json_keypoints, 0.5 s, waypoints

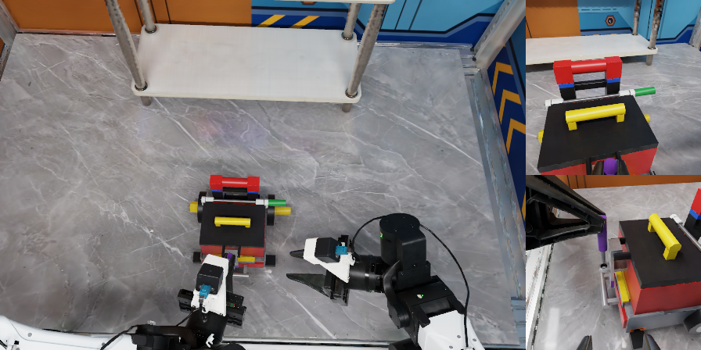R 158 -108 126, 17 92 -34, 98 -17 1, 35. L 154 4 154, 95 -24 -18, -25 -97 1, 9. Camera -43 -40 890, 43 -1 -90, 2 -100 2
{"right": {"points": [138.4, -219.4, 166.8, 131.5, -103.7, 125.4, 185.4, -113.1, 126.2]}, "left": {"points": [39.8, 33.5, 175.9, 150.7, -9.9, 154.6, 157.8, 18.4, 154.1]}}

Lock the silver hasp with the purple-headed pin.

{"right": {"points": [138.4, -219.4, 166.6, 131.0, -103.6, 125.2, 185.9, -113.2, 126.0]}, "left": {"points": [38.9, 33.9, 157.9, 150.7, -6.0, 137.5, 155.8, 13.4, 137.3]}}
